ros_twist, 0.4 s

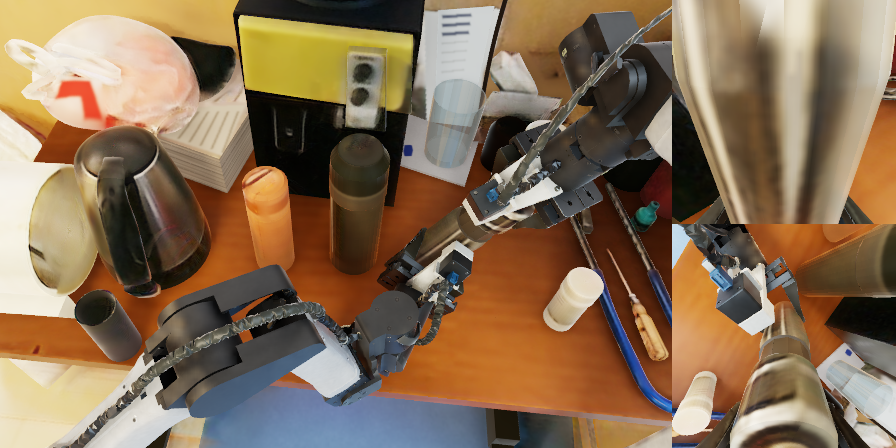R 314 -220 237, 22 31 -92, 83 44 35, 57. L 350 -165 82, 88 -47 4, -42 -82 -40, 60. Camera -84 -3 735, 59 -2 -81, -1 -100 1

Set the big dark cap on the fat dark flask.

right_twist: {linear: {x: 0.004, y: 0.008, z: -0.022}, angular: {x: 0.00, y: 0.00, z: 0.00}}
right_gripper: {position: 0.016}
left_twist: {linear: {x: -0.001, y: 0.001, z: 0.001}, angular: {x: 0.00, y: 0.00, z: 0.00}}
left_gripper: {position: 0.020}
